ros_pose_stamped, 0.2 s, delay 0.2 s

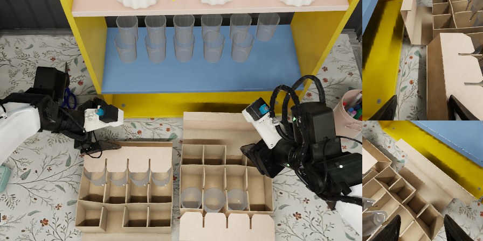R 307 -171 167, 53 43 -73, 65 -76 2, 57. L 368 145 100, 9 -76 -64, -99 0 -14, 69. Camera 2 -8 869, 46 0 -89, -1 -100 0
right_pose: {position: {x: 0.3075, y: -0.1712, z: 0.1674}, orientation: {x: -0.873, y: -0.323, z: -0.345, w: 0.119}}
right_gripper: {position: 0.0568}
left_pose: {position: {x: 0.3676, y: 0.1453, z: 0.1003}, orientation: {x: 0.619, y: -0.661, z: 0.342, w: 0.250}}
left_gripper: {position: 0.0689}

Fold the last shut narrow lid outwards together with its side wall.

right_pose: {position: {x: 0.2146, y: -0.1718, z: 0.1446}, orientation: {x: -0.783, y: -0.567, z: -0.201, w: 0.156}}
right_gripper: {position: 0.0566}
left_pose: {position: {x: 0.3721, y: 0.1470, z: 0.0921}, orientation: {x: 0.619, y: -0.664, z: 0.341, w: 0.244}}
left_gripper: {position: 0.0681}
